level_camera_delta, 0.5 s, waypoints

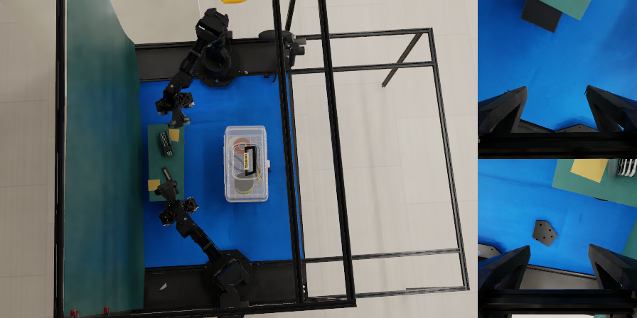R -258 2361 750, 1 100 2, -96 1 -28, 61. L -235 2358 317, -5 99 10, 88 -1 48, 60. Camera 2556, 0 98 22, 100 0 0

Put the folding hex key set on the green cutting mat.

done
